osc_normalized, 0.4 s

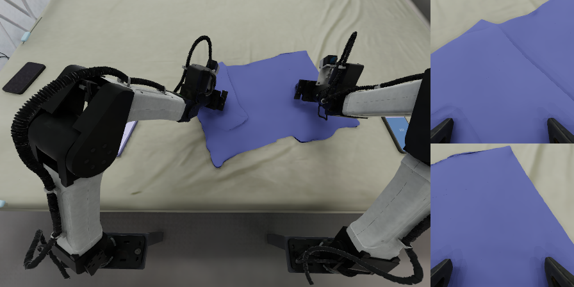R 548 -351 24, 81 -6 -59, -8 -100 0, 94. L 519 23 22, 74 -31 -59, -38 -92 1, 94. Camera 72 7 531, 42 0 -91, 2 -100 0

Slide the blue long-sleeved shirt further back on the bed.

[0.430, 0.022, -0.005, 0.000, -0.003, 0.012, -1.00, 0.427, 0.023, -0.005, -0.006, 0.003, 0.001, -1.00]
